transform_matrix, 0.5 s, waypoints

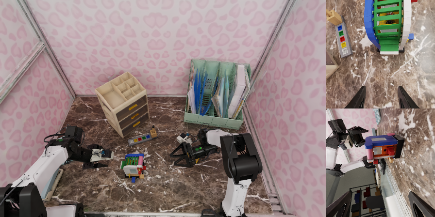R 242 -99 118, -24 95 -22, 0 -23 -97, 95. L 237 223 117, 16 -56 -81, -98 0 -20, 50. Camera -103 -57 912, 63 2 -77, 1 -100 -1
right matrix: 0.970 -0.004 -0.242 0.242 0.235 -0.226 0.945 -0.099 -0.058 -0.974 -0.218 0.118; gripper: 0.095
left matrix: -0.107 -0.981 0.164 0.237 -0.826 -0.004 -0.563 0.223 0.553 -0.196 -0.810 0.117; gripper: 0.050

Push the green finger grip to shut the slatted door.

right matrix: 0.970 -0.004 -0.242 0.242 0.235 -0.226 0.945 -0.099 -0.059 -0.974 -0.218 0.118; gripper: 0.096
left matrix: -0.009 -1.000 -0.010 0.232 -0.652 0.014 -0.758 0.191 0.758 -0.001 -0.652 0.106
